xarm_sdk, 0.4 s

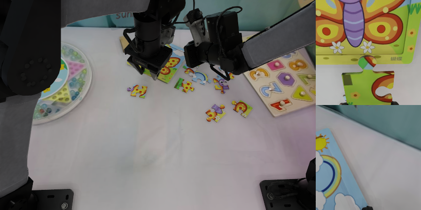R 442 -87 19, 71 37 -60, 46 -89 0, 0. L 324 36 51, 1 -2 -100, -54 -84 1, 40. Camera -61 44 533, 50 -5 -86, -5 -100 3
right.set_servo_cartesian([441.9, -87.1, 19.0, -179.8, -53.4, 27.4])
right.set_gripper_position(0)
left.set_servo_cartesian([323.9, 35.5, 50.8, 179.5, -0.9, -32.7])
left.set_gripper_position(369)

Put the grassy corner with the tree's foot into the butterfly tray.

right.set_servo_cartesian([438.6, -89.2, 13.1, -180.3, -51.8, 27.4])
left.set_servo_cartesian([370.0, 55.5, 59.7, 179.9, -0.9, -34.5])
left.set_gripper_position(335)
